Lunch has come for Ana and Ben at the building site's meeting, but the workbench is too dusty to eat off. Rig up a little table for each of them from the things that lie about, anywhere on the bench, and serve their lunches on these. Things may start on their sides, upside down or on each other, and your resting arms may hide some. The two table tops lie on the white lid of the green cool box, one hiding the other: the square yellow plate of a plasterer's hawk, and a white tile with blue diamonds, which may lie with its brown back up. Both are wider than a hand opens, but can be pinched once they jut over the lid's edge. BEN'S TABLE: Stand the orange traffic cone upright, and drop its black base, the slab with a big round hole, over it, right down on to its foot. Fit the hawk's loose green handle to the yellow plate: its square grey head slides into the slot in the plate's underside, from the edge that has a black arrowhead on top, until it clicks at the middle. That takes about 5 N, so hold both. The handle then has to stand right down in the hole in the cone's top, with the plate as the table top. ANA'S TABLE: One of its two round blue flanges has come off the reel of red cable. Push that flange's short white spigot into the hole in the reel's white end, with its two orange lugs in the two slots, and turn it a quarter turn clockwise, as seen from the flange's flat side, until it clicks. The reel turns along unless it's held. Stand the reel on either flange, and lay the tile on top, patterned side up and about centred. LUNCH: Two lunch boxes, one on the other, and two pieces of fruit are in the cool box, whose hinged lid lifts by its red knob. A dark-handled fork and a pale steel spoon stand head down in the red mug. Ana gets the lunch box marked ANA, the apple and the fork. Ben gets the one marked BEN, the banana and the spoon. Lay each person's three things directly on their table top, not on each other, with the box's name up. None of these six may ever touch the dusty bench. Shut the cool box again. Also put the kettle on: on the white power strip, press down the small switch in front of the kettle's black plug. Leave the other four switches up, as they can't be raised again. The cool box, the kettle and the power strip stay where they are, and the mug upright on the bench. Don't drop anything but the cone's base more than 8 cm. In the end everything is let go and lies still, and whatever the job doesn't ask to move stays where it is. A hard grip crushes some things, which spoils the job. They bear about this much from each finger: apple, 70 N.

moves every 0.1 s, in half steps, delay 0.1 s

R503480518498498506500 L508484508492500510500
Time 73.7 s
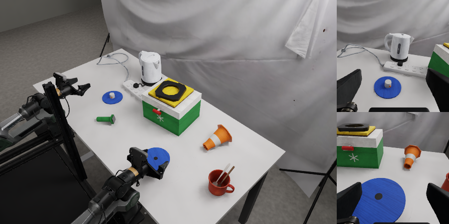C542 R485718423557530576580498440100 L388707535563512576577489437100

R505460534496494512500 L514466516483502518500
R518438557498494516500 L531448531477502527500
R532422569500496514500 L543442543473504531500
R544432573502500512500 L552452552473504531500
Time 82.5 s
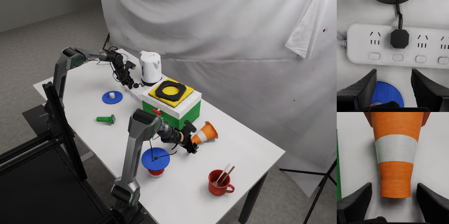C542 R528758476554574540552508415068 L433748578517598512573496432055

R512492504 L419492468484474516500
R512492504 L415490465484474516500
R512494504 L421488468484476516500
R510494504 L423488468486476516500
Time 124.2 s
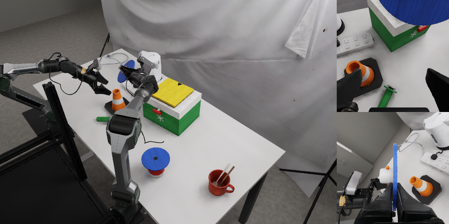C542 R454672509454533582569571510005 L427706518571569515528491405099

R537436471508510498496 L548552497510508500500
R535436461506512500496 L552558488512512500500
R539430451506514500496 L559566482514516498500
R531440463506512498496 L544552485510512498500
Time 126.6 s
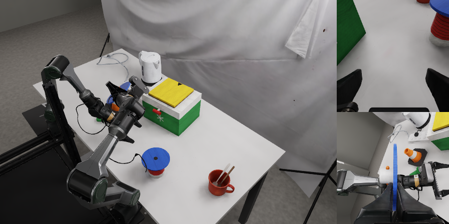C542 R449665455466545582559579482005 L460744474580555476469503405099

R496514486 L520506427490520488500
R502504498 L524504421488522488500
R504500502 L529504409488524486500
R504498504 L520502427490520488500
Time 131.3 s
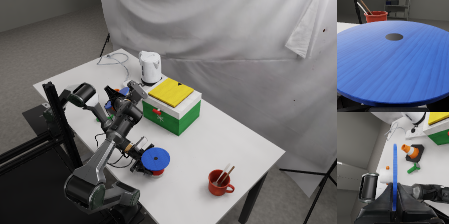C542 R448667453466546582559578480005 L485750433581530449447499415074

L501418530480490507490
L503412546468484509490
L502426560460480511490
L502440566458478515490
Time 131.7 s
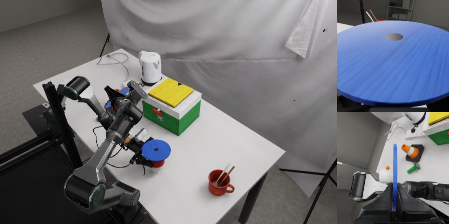C542 R448667453466546582559578480005 L485737438583527452454485412074

L498448566458478515490
L496450564456478513490
L494450562456478511490
L492448562456480511490
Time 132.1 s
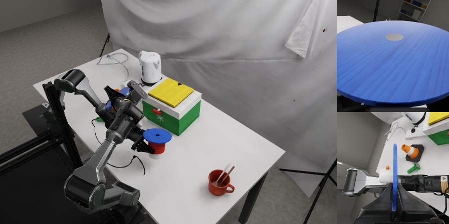C542 R448667453466546582559578480005 L485730448587525457468462413074

L492446564454480509490
L492446564454478507490
L488450562454480507490
L486450560454482507490
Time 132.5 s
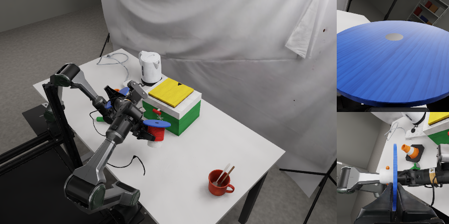C542 R448667453466546582559578480005 L484723458590522463483440422074

L484450562452480505490
L482450561452480505490
L478452557454482503490
L478452557454482501490
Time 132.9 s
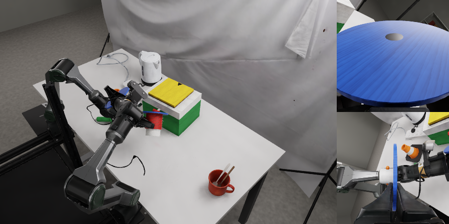C542 R448667453466546582559578480005 L481717468594519470496422438074

L476454559452482501490
L476454557452482501490
L474452557452482499490
L472454555452484497490
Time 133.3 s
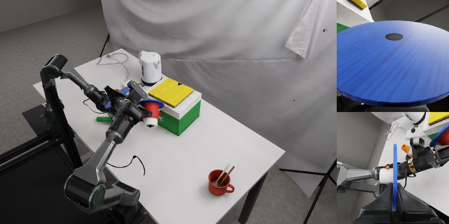C542 R448667453466546582559578480005 L477711476596515477504409460074

L470456555452484497490
L470460551454484497490
L477468533468490495490
L479470527472492495490
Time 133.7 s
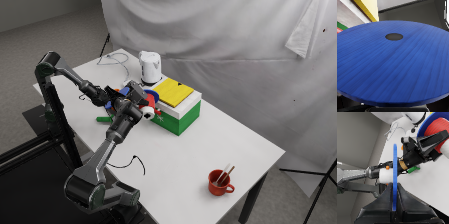C542 R448667453466546582559578480005 L473706484598512483509402483074

L481474527474492495490
L481474527474492493490
L483478524478494495490
L490482516486496494490
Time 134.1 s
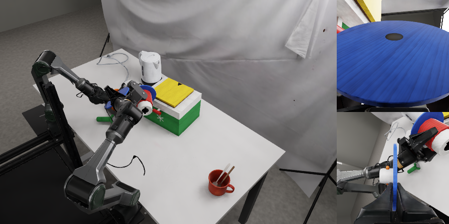C542 R448667453466546582559578480005 L471704488599510487510401497074

L490482514488496494490
L490484514488496494490
L488482514486496494490
L488480516486496494490
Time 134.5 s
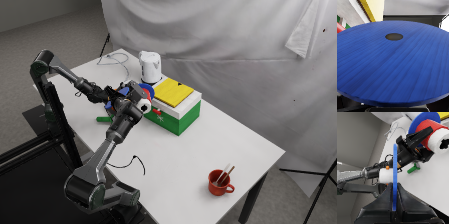C542 R448667453466546582559578480005 L469703490599509488510401503074

L488480516488496494490
L492482512492498494490
L496488506496500494490
L496490502
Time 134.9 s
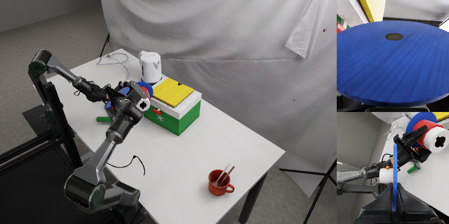C542 R448667453466546582559578480005 L468701492599508490509401509074

L496490500
L496490500
L498490500500500494490
L498490500
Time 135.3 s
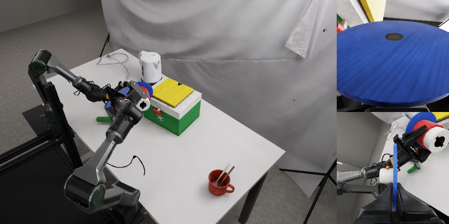C542 R448667453466546582559578480005 L468701492599507490508401509074

L498492500
L500496500
hold
hold
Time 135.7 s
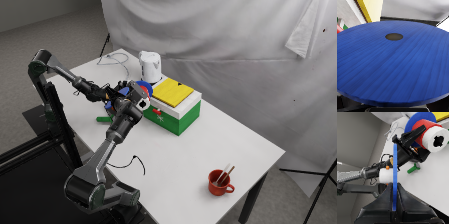C542 R448667453466546582559578480005 L468700492599506489507401509074

hold
hold
L492484510510500494490
L483466518520498489490
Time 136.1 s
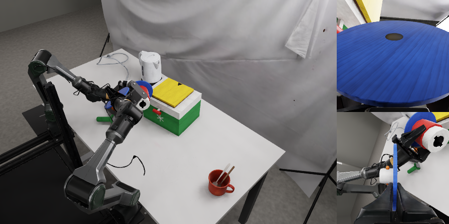C542 R448667453466546582559578480005 L468700492599505490506401508074

L471448525533496483490
L465438525541498479490
L461436525545496479490
L461438523547496479490
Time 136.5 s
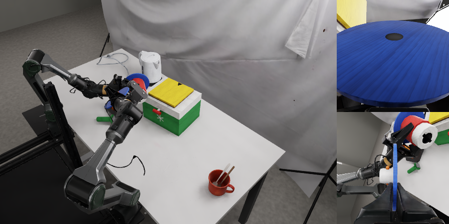C542 R448667453466546582559578480005 L463690497600496492495401488074

L459442521547494479490
L457446521547492481490
L457450517547492481490
L458454513547492483490
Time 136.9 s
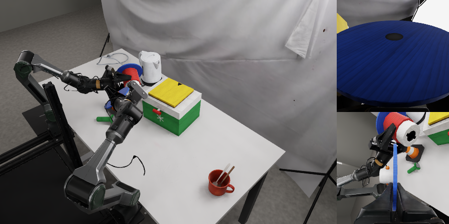C542 R448667453466546582559578480005 L456680501599486493485408463074

L460458509549492483490
L460460505548492485490
L462462503548492485490
L462466501546492487490
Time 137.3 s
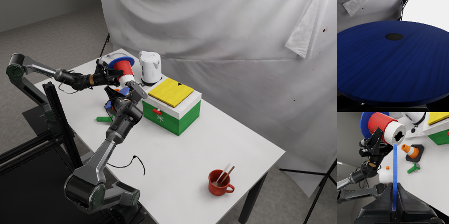C542 R448667453466546582559578480005 L449673503597479493479423439074

L464470497546492487490
L464474495546490487490
L466476493548490487490
L468478491548490489490
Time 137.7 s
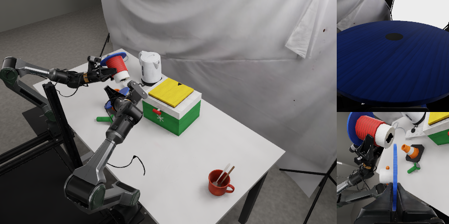C542 R448667453466546582559578480005 L443667502596473491477444420074

L470480489546490489490
L472484487546492491490
L474488485546492491490
L476490485546492491490
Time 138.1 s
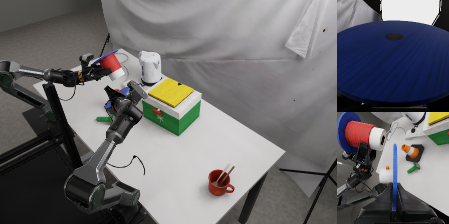C542 R448667453466546582559578480005 L438663500594469487478470407074

L479492481546492491490
L481492481546492491490
L481494479546492491490
L483496479546492491490
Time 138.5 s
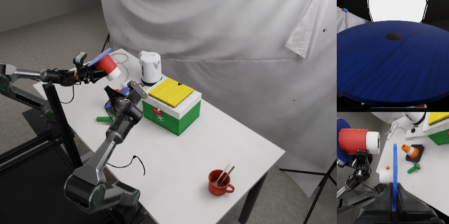C542 R448667453466546582559578480005 L434661497593467482480498402074

L485500480546492493490
L487502480546492493490
L489504478546494493490
L491504476546494493490
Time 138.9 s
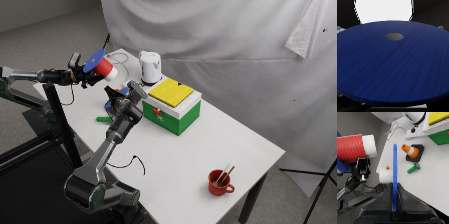C542 R448667453466546582559578480005 L431660493592468476484526405074

R514502508508496490496 L491506474544496493490
R527506519515494480496 L493506474544496491490
R541508527521492469496 L493508474544498491490
R551508532525492463496 L495508472544498491490
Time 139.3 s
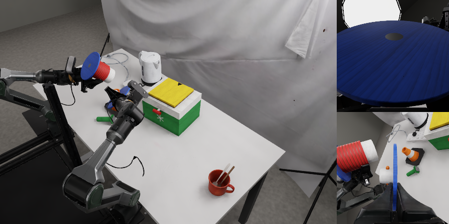C542 R451667454468543584566574487005 L429660489590470469489552415074

R551508534527492461496 L495510470544500491490
R547506533527492461496 L497510468544500491490
R535502529527490461496 L497508466544502491490
R527500527527488461496 L497508466544502489490
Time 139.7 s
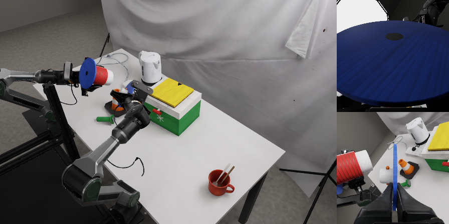C542 R458669460472536589581559502005 L428662483589475461492573433074

R517498527527486461496 L499506464544504489490
R509496526527484461496 L499506464544506487490
R499496524527484461496 L499506464544508487490
R493496524525482463496 L499508464544508487490
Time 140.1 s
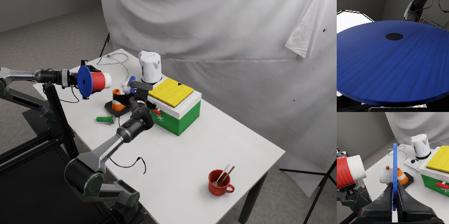C542 R460669464471529591591539516005 L426663477585479452497590456074

R481496523525480463496 L499510462544508487490
R471492521527478465496 L503512464542508487490
R463492521527478465496 L505514472536508489490
R459492519527476467496 L507514478530506491490
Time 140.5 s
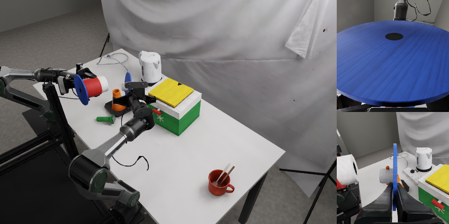C542 R457668467466522591594516531005 L425665470580485442504598481074

R470494513517484476496 L506508488518504495490
R472496509515486482496 L508502494506500498490
R472496507512486484496 L510498500
R470496507514486484496 L510498504
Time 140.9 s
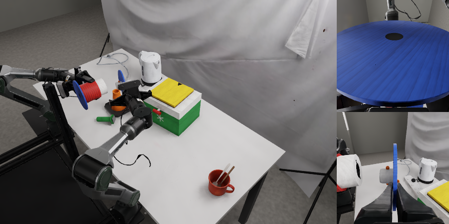C542 R452668469461518590592500540005 L424666467578488438508599491074

R472498507512488486496 L514498508494496506490
R482500505508492492496 L514498510494496506490
R484500504506492494496 L512498508494496506490
R482498503506492494496 L510498506496498504490
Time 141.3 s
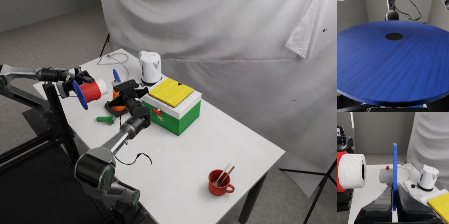C542 R449667470458515590590491543005 L425666468578488439507599490074

R478498503506492492496 L506498504
R478498503508490492496
R484500504506492494496
R490500502504494498496
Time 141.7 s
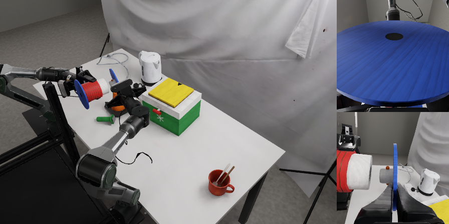C542 R447667471456513589588484546005 L426666468579488440506599488074

R492502500
R492502500
R492502500
R492502498
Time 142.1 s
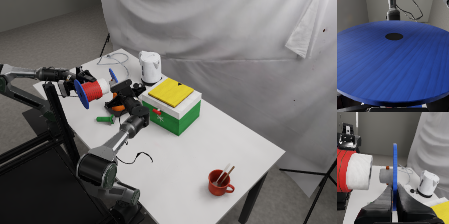C542 R447667471456513589587484546005 L426666468579488440506599488074

R492502498
R494500498
R496500498
hold
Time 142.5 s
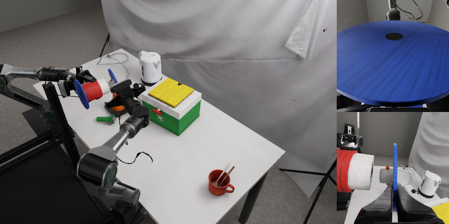C542 R446667471454513588587484547005 L426666468579488440506599488074

hold
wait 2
R492498496502500500496
R484496492506498502496
R488496492
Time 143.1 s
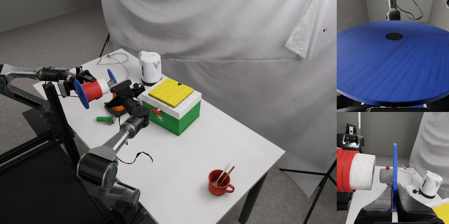C542 R445668471453512587586485548005 L426666468579488439506599488074

R494494494
R488492488
R479492481
R482494483
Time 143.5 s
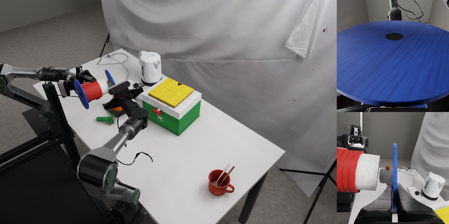C542 R442667469452511587586485549005 L426666468579488439506599488074

R492494490
R494494492
R494492492
R494490490
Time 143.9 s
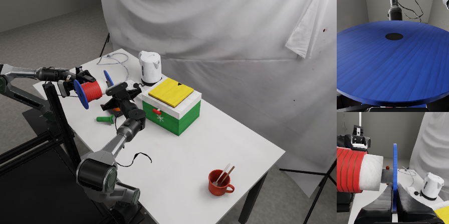C542 R442667469454511588587484547005 L425666468578488439506599488074

R494488488500498502496
R494490488498496502496
R492492490494492508496
R490492492492486512496
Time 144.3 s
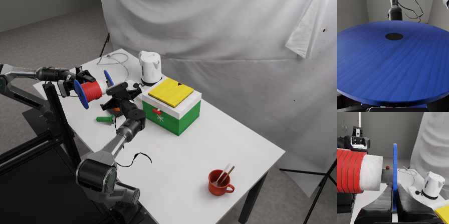C542 R442667468453511588587488548005 L425666468578488439506599488074

R488496496490482516496
R488498498487478518496
R484498492492482514496
R478496487494486510496
